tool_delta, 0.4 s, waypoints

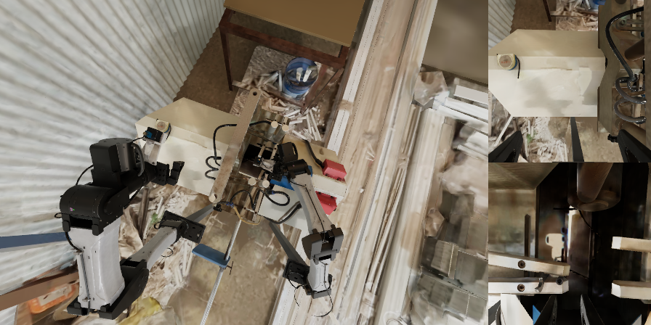R 113 824 77, -38 92 5, 31 7 95, 24. L -245 531 79, 16 88 45, 95 -1 -32, 95. Camera 834, 0 99 13, 100 0 0

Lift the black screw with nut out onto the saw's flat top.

R503494512504498497499
